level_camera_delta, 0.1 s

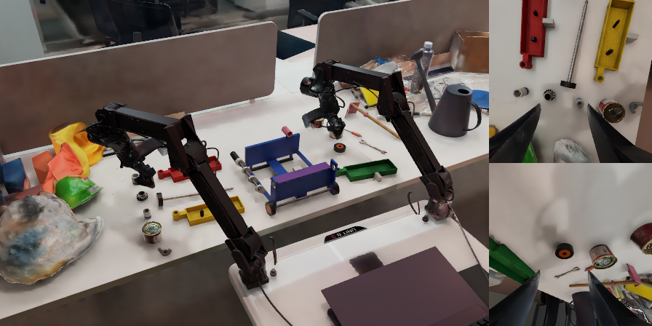R 323 845 1323, 31 95 7, -10 -4 99, 69. L -287 808 1008, 29 93 23, 53 4 -85, 69. Camera 930, 0 60 80, 100 0 0

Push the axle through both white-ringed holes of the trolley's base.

R505508501496493497501 L500512501497510499501
